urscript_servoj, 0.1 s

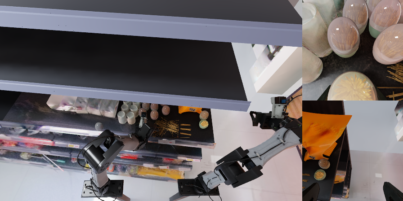R joints -64 91 95 -62 -49 -48, 273 -524 313, 83 1 -56, -1 -100 -3, 92. L joints -44 104 42 16 -32 -28, 354 37 41, 79 -2 -61, -3 -100 -1, 51. Camera -99 8 981, 56 -2 -83, -1 -100 1
servoj([-1.1173, 1.5882, 1.6629, -1.0736, -0.8489, -0.8326]) # right
rq_move(0) # right
servoj([-0.7608, 1.8121, 0.7403, 0.2708, -0.5591, -0.4949]) # left
rq_move(114) # left

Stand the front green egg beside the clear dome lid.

servoj([-0.7690, 1.7933, 0.7360, 0.2366, -0.5691, -0.5085]) # left
rq_move(127) # left
